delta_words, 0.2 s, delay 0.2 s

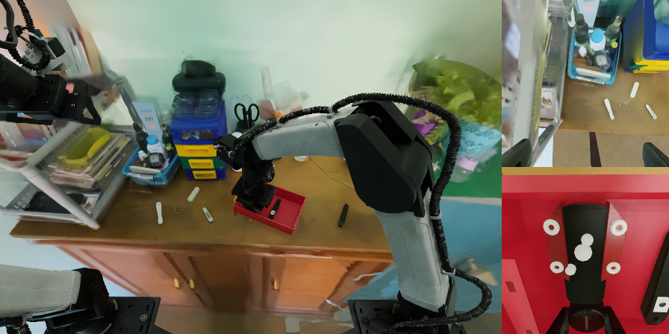R 1 533 345, -1 100 -1, 90 0 -43, 29. L -352 235 357, 1 88 47, 100 0 -2, 94. Camera 555, -1 72 69, 100 1 0

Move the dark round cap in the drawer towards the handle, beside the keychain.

R down 2 away 1 tipaway 0 close 6 L right 0 open 1
